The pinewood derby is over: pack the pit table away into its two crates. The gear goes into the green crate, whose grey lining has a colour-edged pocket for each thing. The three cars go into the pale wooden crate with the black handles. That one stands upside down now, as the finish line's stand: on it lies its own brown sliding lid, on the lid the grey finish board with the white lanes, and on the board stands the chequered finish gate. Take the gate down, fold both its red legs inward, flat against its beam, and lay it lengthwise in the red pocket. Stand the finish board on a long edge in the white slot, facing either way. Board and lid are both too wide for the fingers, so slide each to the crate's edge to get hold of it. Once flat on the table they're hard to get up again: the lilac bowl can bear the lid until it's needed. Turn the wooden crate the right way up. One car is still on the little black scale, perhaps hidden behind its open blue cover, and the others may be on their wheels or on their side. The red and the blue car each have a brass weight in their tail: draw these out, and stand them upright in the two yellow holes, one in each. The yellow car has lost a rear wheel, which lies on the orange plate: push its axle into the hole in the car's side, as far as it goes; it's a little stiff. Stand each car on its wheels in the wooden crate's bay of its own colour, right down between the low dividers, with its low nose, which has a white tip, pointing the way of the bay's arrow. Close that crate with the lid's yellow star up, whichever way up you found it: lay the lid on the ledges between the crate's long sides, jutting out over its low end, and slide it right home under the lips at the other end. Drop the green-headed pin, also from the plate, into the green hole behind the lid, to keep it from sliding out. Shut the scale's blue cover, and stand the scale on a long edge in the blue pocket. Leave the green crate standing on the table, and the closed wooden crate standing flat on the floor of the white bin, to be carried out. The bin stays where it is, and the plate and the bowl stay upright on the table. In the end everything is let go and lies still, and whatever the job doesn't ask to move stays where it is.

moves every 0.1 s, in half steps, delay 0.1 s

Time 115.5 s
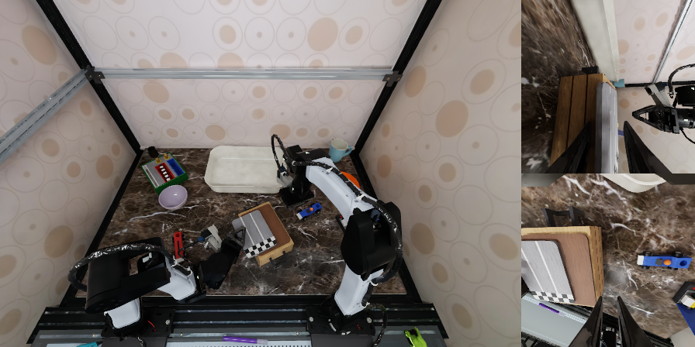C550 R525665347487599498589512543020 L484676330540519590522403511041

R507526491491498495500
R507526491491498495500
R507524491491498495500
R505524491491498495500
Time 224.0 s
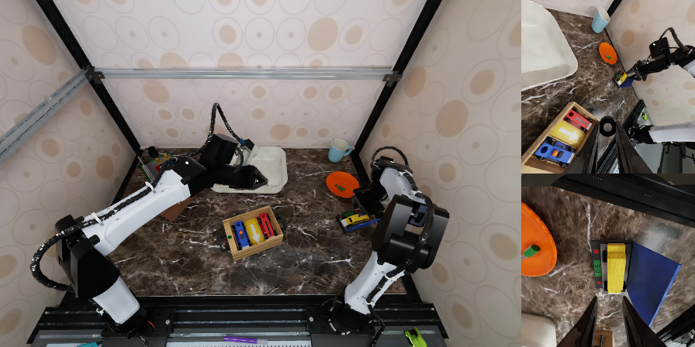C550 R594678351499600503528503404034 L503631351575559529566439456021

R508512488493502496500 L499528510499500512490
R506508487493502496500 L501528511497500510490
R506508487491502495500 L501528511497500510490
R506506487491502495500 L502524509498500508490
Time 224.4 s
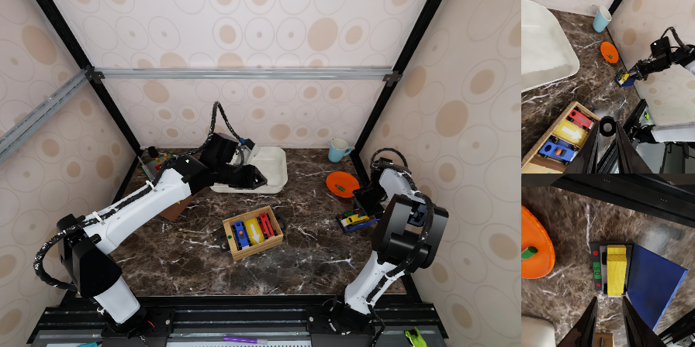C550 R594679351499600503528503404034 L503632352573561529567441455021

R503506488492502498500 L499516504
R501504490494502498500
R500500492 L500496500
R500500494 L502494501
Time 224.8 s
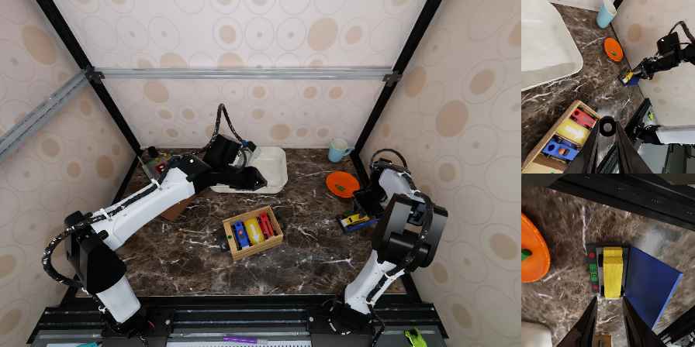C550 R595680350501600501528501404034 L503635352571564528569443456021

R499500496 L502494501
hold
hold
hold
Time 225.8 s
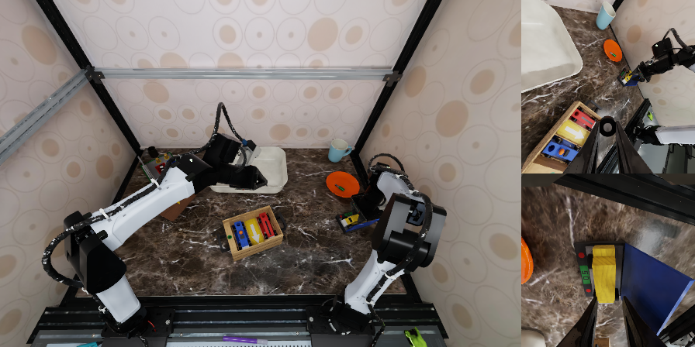C550 R594684348500600498527498404034 L503635352572564529569443456021

R502524513
R503528511
R499534510
R497538510
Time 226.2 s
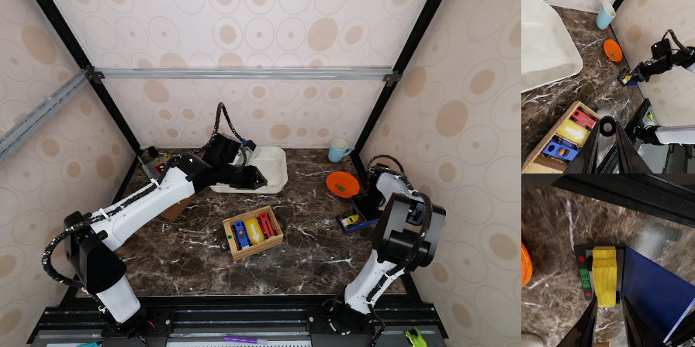C550 R595685348502600498527498404034 L503635352572564529569443456021

R497542510
R497544510
R497544510
R497544510
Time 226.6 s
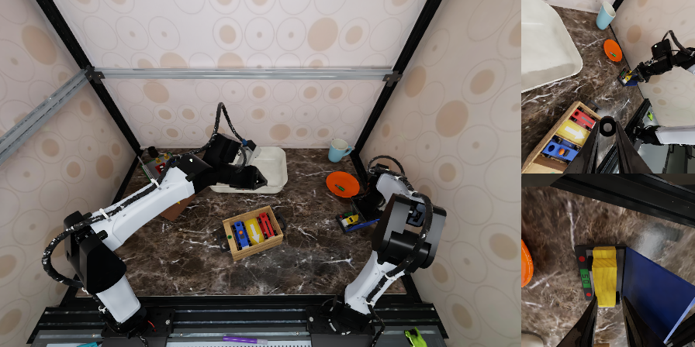C550 R595685348502600499527499404034 L503635352572564529569443456021

R497544510
R497544510
R497544510
R497544510
R497544510
R497544510
R502520507
R508494502
R504496509499498502512
R497498518499498502512
R496498520502496501506
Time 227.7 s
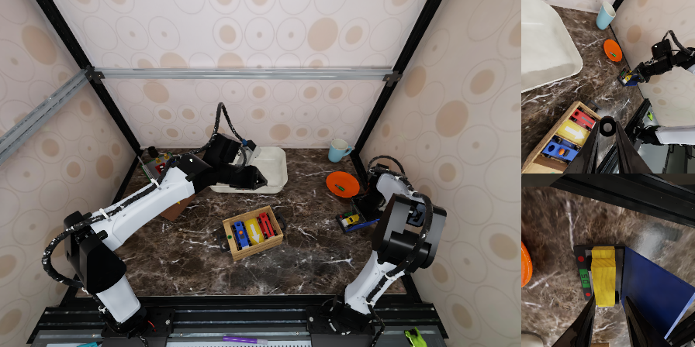C550 R595685348502600499527498404042 L503635352572564529569443456021

R499496516
R498502516
R498510516
R498516516
R496518513
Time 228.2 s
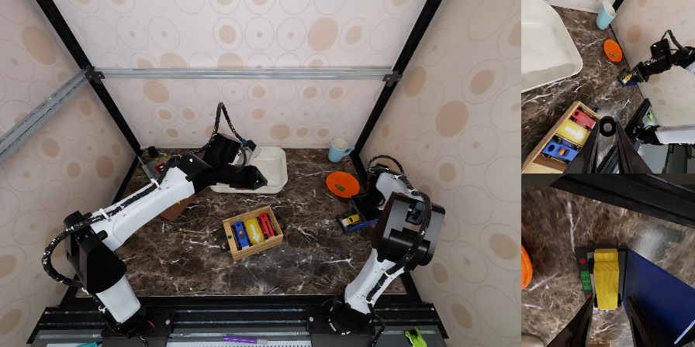C550 R595686349502600498527498404045 L503635352572564529569443456021

R496520513502498501495
R497520512504498501494
R497522512
R497522512
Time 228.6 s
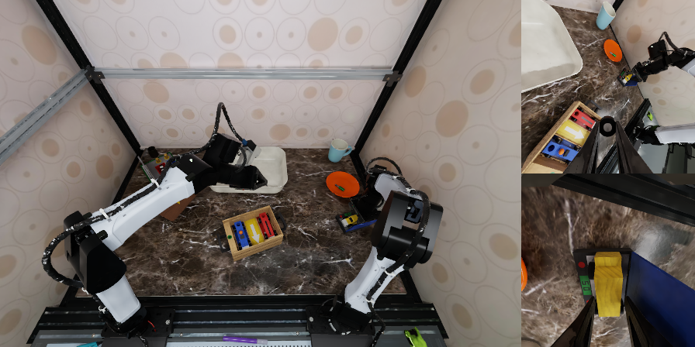C550 R595689349501600498527498404040 L503635352572564529569443456021

R498516514
R498510514
R497506512
R495504509
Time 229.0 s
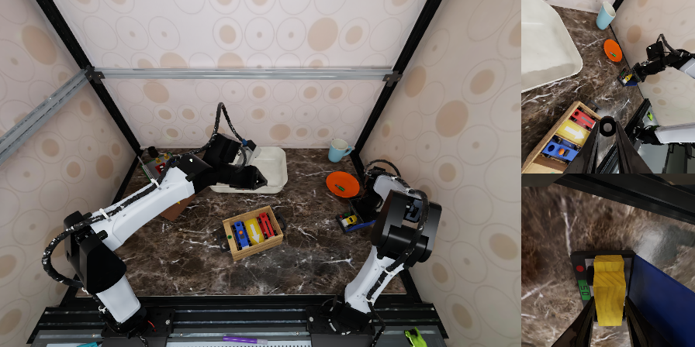C550 R595690349502600498527498404040 L503635352572564529569443456021

R495504509
R496504507
R495502505
R495502505
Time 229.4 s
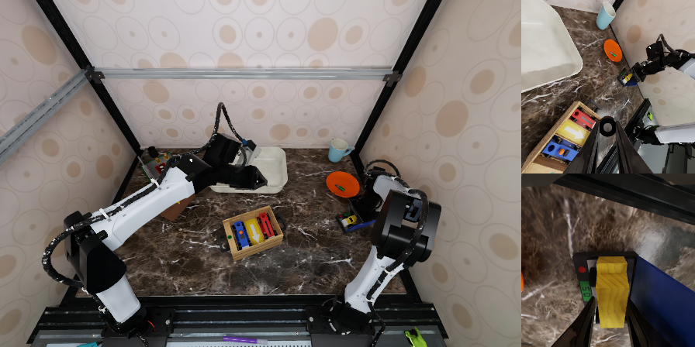C550 R595691350502600499527499404040 L503635352572564529569443456021

R495500503
hold
hold
hold
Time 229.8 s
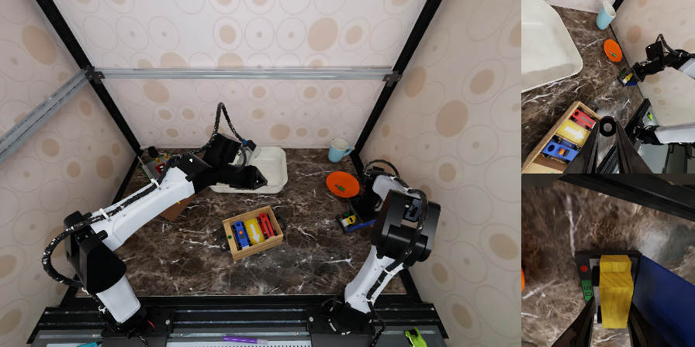C550 R595691350501600500528500404040 L503635352572564529569443456021

hold
R502498501500500500472
R502500499498500499472
R502498501500500500485
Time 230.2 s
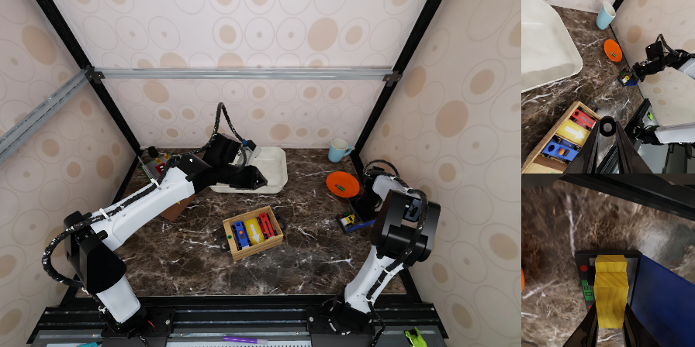C550 R594691350501600500528500404026 L503635352572564529569443456021

R502498501500500500487
R502500499498500499487
R502498499500500500487
R502470499
R502438501
R501410502
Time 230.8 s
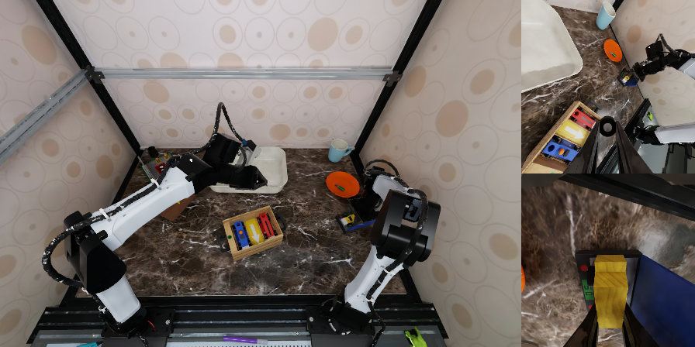C550 R595689351501600499528499404026 L503635352572564529569443456021

R500422500
R487420494507490498490
R474412490511478497490
R463418498518466495490
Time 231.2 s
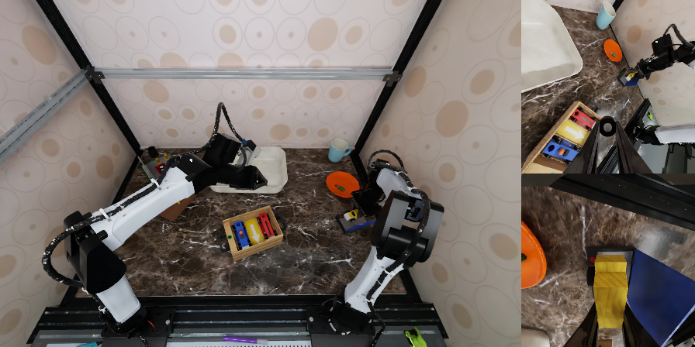C550 R594682351501600499529499404026 L503635352572564529569443456021

R459430507527456493490
R456450508527452491490
R454468508527450491490
R456472515529450492490
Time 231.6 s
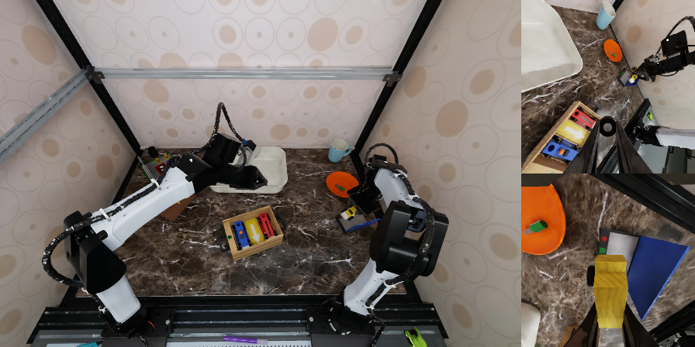C550 R587675350502600506548505412026 L503635352572564529569443456021

R459470521534450491490
R461466526536450490490
R459464528536450490490
R459464528539450488490
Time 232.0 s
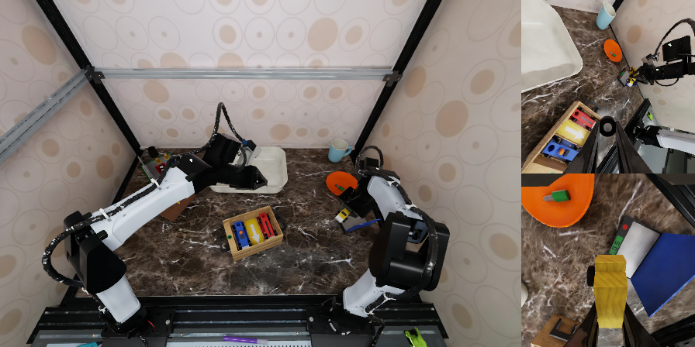C550 R579674350501598517570511429026 L503635352572564529569443456021

R459464528539450488490
R459464528539450486490
R460462532539450486490
R457462534541450487490
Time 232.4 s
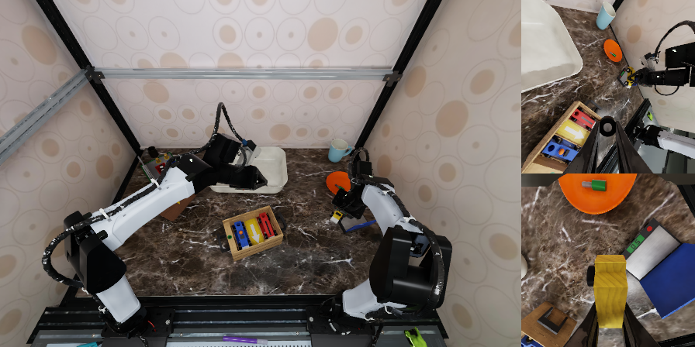C550 R573673350501596527584514447026 L503635352572564529569443456021

R457460534541450487490
R457460534542450485490
R455458535544450485490
R455458535544450485490
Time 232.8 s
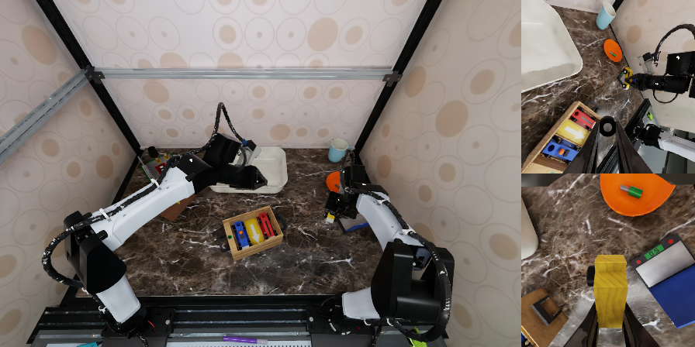C550 R566672351498593537594514470026 L503635352572564529569443456021

R455456535546452486490
R455454535546452484490
R452452536549452483490
R452450536549454483490
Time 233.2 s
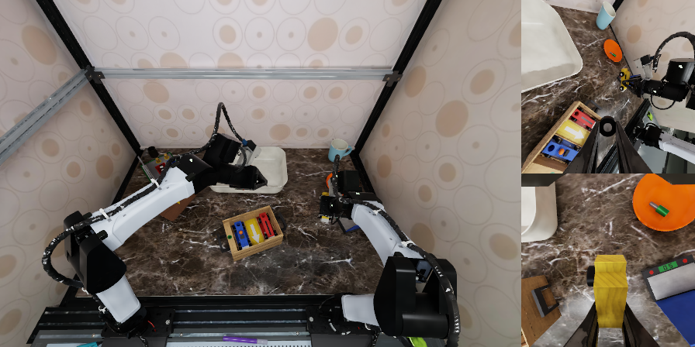C550 R559672352493588548600509498026 L503635352572564529569443456021

R452448538549454483490
R452446538550454485490
R452444538550454485490
R450444536552454484490
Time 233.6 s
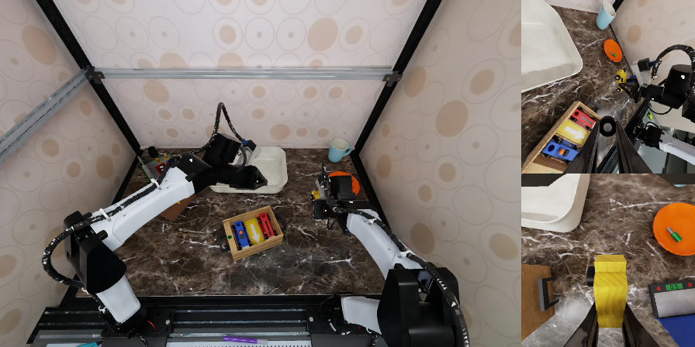C550 R552671353488582556598500521026 L503635352572564529569443456021

R448442535552454484490
R446440535554456484490
R448438537554456484490
R446436537557458483490
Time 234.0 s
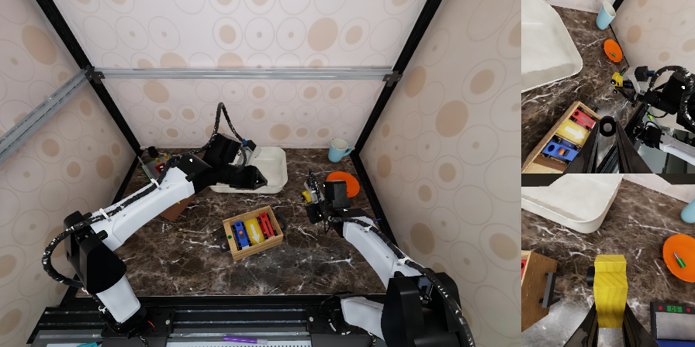C550 R546671353482576562591489539026 L503635352572564529569443456021

R446434537559458484490
R446432535559458484490
R446428535560458486490
R446426535562460487490
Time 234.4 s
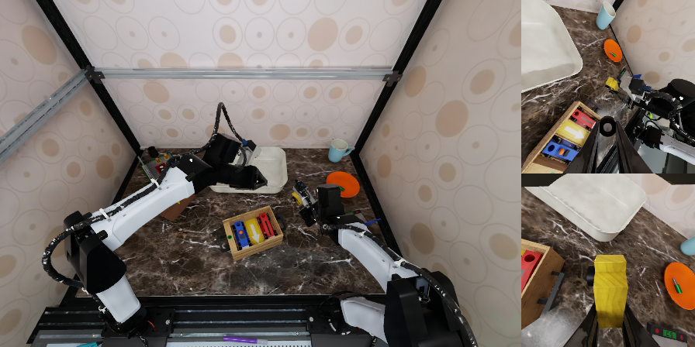C550 R539670354475569568579474555026 L503635352572564529569443456021

R443426532562460487490
R441424531563460485490
R441424531563460485490
R442426529565462485490
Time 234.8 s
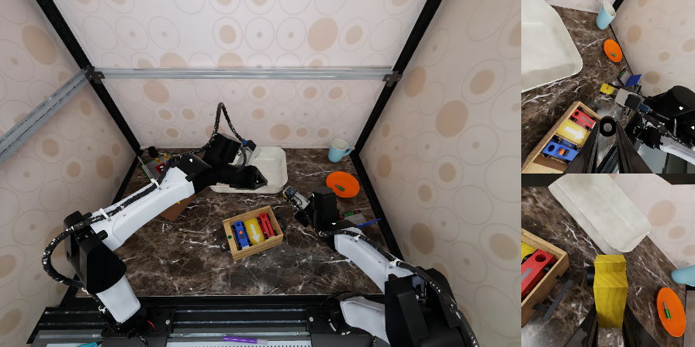C550 R531668356467559574564457563026 L503635352572564529569443456021

R444432528562464487490
R443434525562466487490
R443428525564466487490
R441424523566466488490
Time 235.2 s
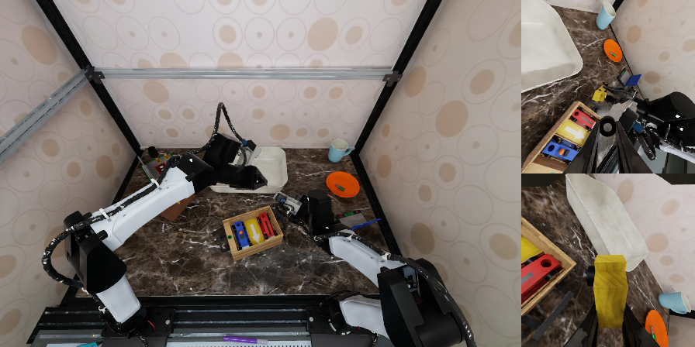C550 R524667357459550576547439564026 L503635352572564529569443456021

R444422521566466488490
R443422519568466488490 L491498502507506512490
R443422517570468489490 L483496501512510524490
R442422515570468489490 L478492504517514536490
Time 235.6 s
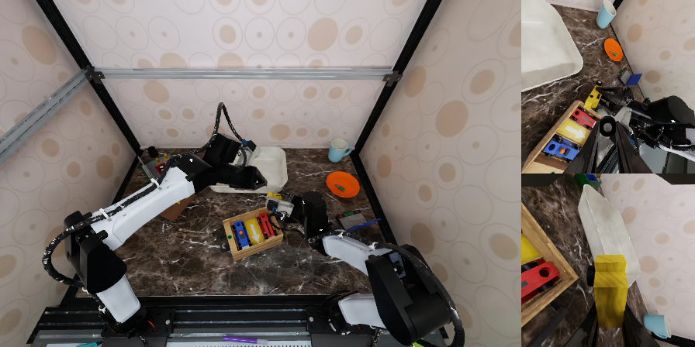C550 R517666359450540577529424558026 L502635352571565528569444455021

R442418513572470489490 L472488504521516541490
R442414513573472492490 L463494506522516548490
R445412511575472492490 L458504501521518552490
R445414509574474494490 L457508498520518554490
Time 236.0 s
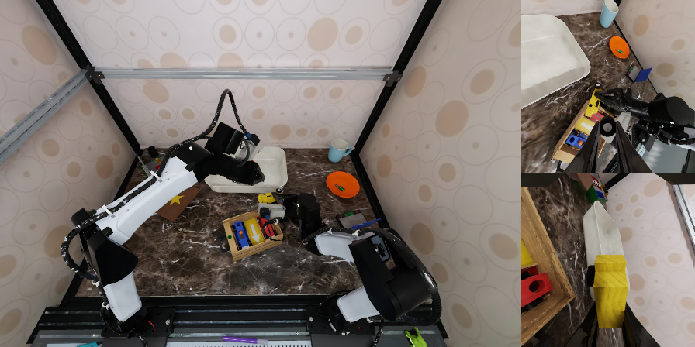C550 R509666360442529576513411544026 L500631355562572530574460445021

R446412507574474494490 L457510498520518555490
R444406507574474494490 L455508498520518555490
R444400507576474495490 L454506499521518556490
R458398509566480502490 L457528496516516546490
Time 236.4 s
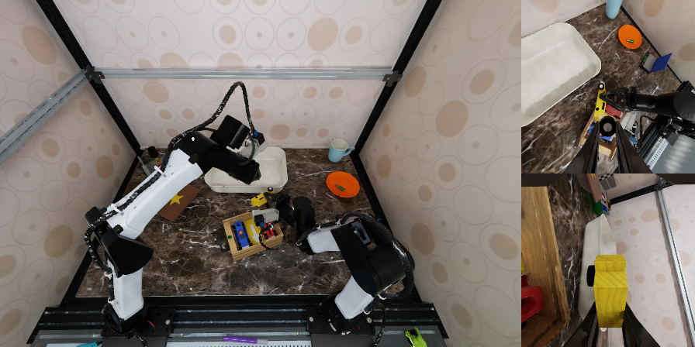C550 R502667361434520572499403526026 L496630356549581533574481436021

R474402505552488507490 L464544496512512537490
R487412501539492509490 L470552496509508527490
R491418502532496511490 L478536498510504517490
R491422502530496513490 L489502501515502504490
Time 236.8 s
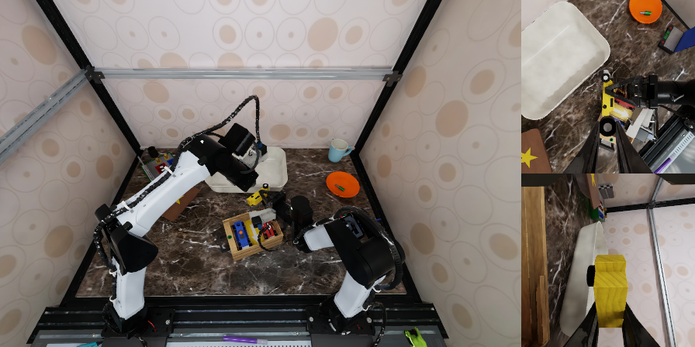C550 R499664361430513570494401513026 L492641355535589530572495431021

R493422502527498514490 L495478503518502497490
R493426502525498513490 L497472503518502495490
R496440501522498510490 L497476503516502496490
R498452499516498509490 L495486503513500498490
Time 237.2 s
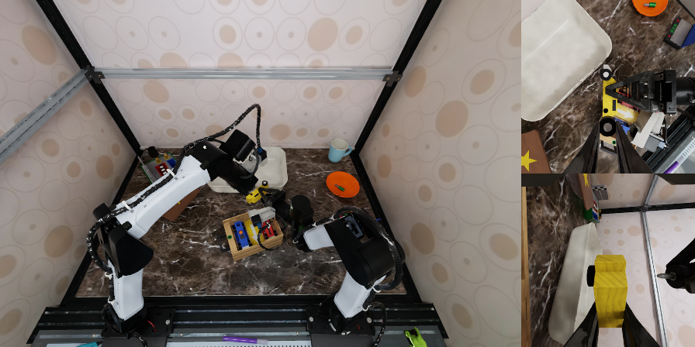C550 R498660362429507570497400506026 L492644355535588531572497430021

R501466498511500505490 L496490501511500499490
R500482500505500504490 L494484500511500499490
R502494501 L496476501511500499490
L494472500511500499490
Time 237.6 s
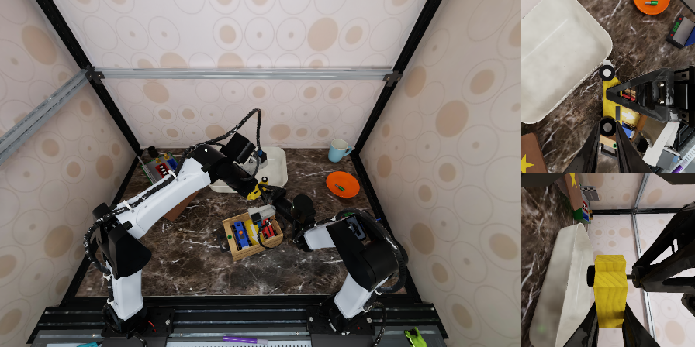C550 R498654362428500570500400500026 L492647355534588532572497430021

L494472498511500499490
L494472498511500499490
L494472498511500499490
R500504500 L496476499509500498490
R502504501 L496484499506500500490
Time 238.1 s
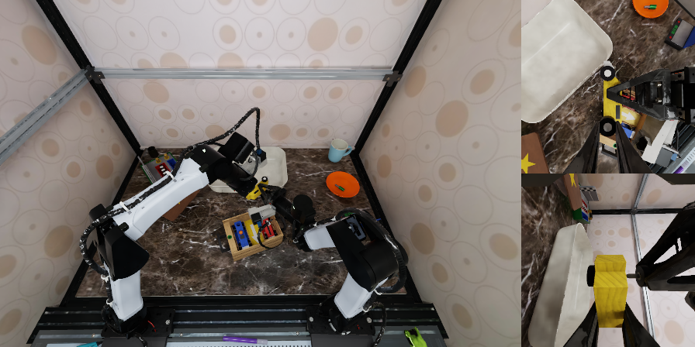C550 R498654362428500570500400500026 L492644355535587534572498430021

R500504500 L498496499
R500504500 L498506501
R500504500 L500508500
R502504501 L500508500
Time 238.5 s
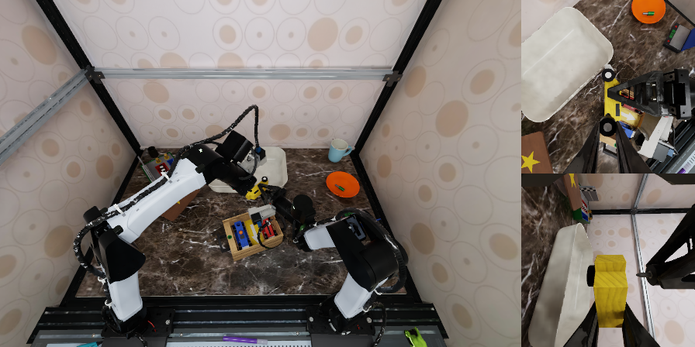C550 R498654362428500570500400500026 L491642355536586536572500430021

R500504500 L500506500
R500504500 L500506500
R500504500 L500506500
R502504501 L500506500
R500504500 L500506500
R500504500 L500506500
R500504500 L500506500
L500506500
R500504500 L500506500
R500504500 L500504500
L500504500
L500504500
L500504500
L500504500
L501510498
L501516498
L503520497
L504516499
L508502502
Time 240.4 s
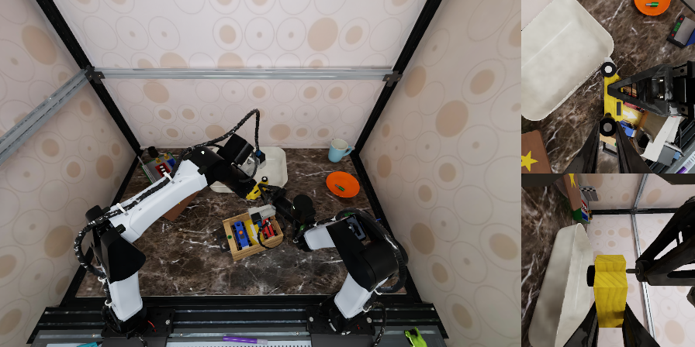C550 R498654362428500570500400500026 L491646354534588534572500430021

L508494502505500495490
R500496500 L506490502505500495490
R500494500 L506490500
R500494500 L504488499
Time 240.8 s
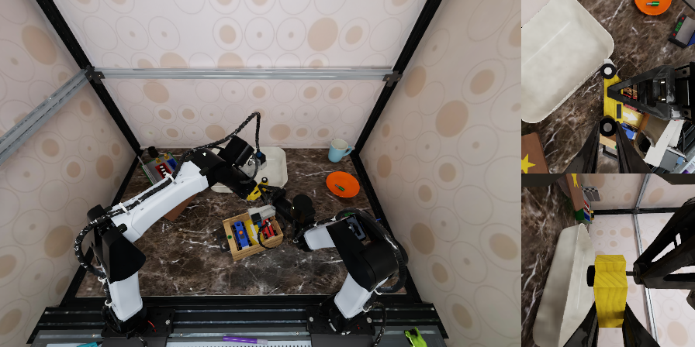C550 R498655362428501570500400501026 L491647355534587535572500430021

R500496500 L502486499
L501486498
L501488498
L501486498
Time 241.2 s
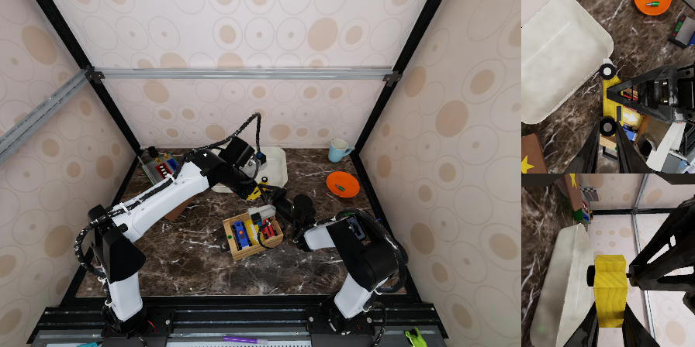C550 R498654362428500569500400500026 L491648355534587535572500430021

L501484498
R500504500 L501486498
R500506500 L500490500
R500506500 L500496500
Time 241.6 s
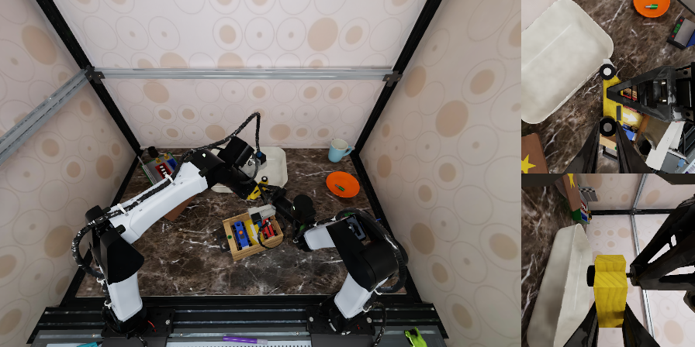C550 R497653362428499569501400499026 L491646355535586536572500430021

R500506500
R500506500
R500506500
R502506501
R500506500
R500506500
R502506501
R502504501
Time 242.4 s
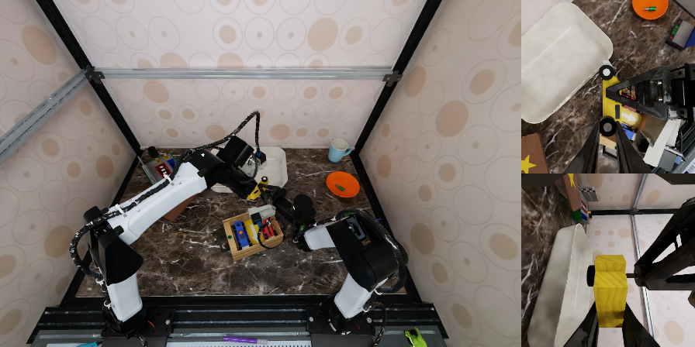C550 R497654362428499569501400500026 L491646354535586537571500430021

R500504500
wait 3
L499506502
L498512501
L498518501
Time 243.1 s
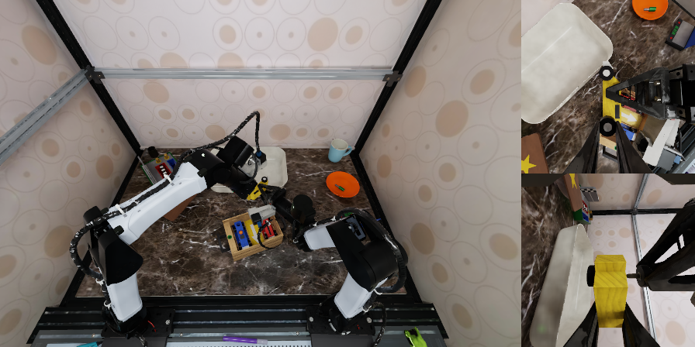C550 R497654362428500569500400500026 L492646355535586537571500430021

L499518502
L500516500
R500492500 L501514498
R500490500 L501510498
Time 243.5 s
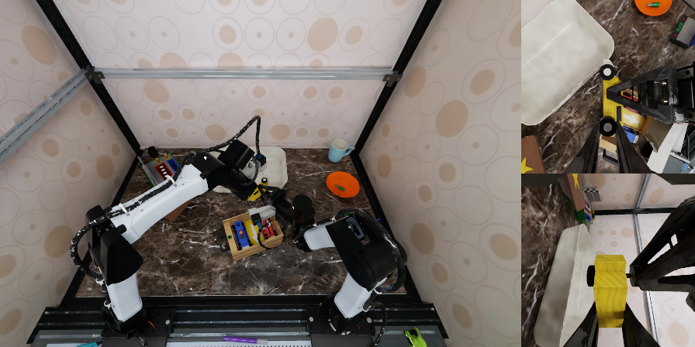C550 R497656362428502569499400502026 L491650355534587536572501430021

R500490500 L501506498
R500488500 L501508498
R500490500 L501506496
R500488500 L499504496
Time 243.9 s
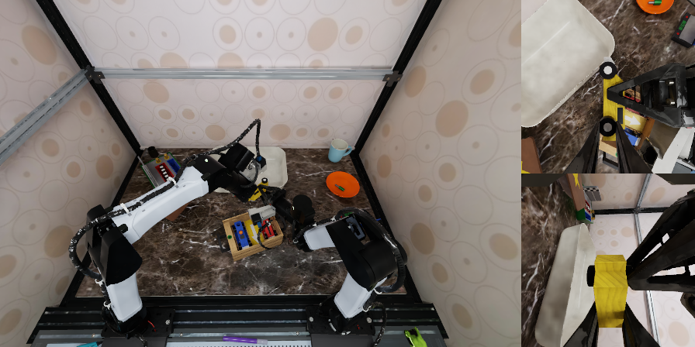C550 R498656362428502570499400502026 L491651355535586537572501430021

R498488499 L499504496
R500488500 L499504496
R500488500 L499504496
R500488500 L499504496
R500490500 L497504495
R498490499 L499504496
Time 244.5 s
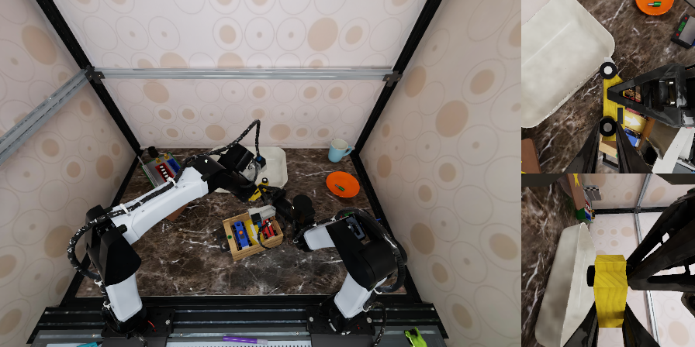C550 R498656362429502570499400502026 L492651355535586538572501430021

R498490499 L499504496
R498490499 L499504496
R498490499 L499504498
R498490499 L499504498
R500490500 L499504496
R500490500 L499504496
R498490499 L499504496
R498492499 L499504498
R500492500 L499504498
R500492500 L499504498
R500492500 L499504498
R500492500 L499504498
R500492500 L499508498
R500492500 L499512498
R500492500 L496512499
R500492500 L496512499
R500494500 L498506499
